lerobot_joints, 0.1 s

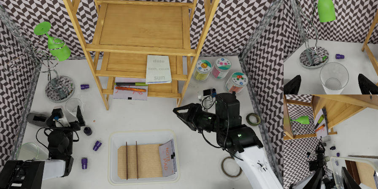R joints 12 67 57 -29 -38 57, 301 -136 249, 47 72 -51, -19 -48 -86, 35. L joints -4 91 14 70 -11 -2, 375 316 125, 98 14 -14, 14 -99 2, 95. Camera 15 -3 941, 47 0 -88, -2 -100 -1
{"right_j1.pos": 11.5, "right_j2.pos": 66.7, "right_j3.pos": 56.8, "right_j4.pos": -29.4, "right_j5.pos": -38.1, "right_j6.pos": 57.0, "right_grip.pos": 37, "left_j1.pos": -3.6, "left_j2.pos": 90.7, "left_j3.pos": 13.7, "left_j4.pos": 70.1, "left_j5.pos": -11.3, "left_j6.pos": -2.0, "left_grip.pos": 100}

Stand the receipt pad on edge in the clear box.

{"right_j1.pos": 9.5, "right_j2.pos": 65.3, "right_j3.pos": 50.9, "right_j4.pos": -3.7, "right_j5.pos": -43.2, "right_j6.pos": 72.8, "right_grip.pos": 38, "left_j1.pos": -3.6, "left_j2.pos": 90.7, "left_j3.pos": 13.7, "left_j4.pos": 70.1, "left_j5.pos": -11.3, "left_j6.pos": -2.0, "left_grip.pos": 100}
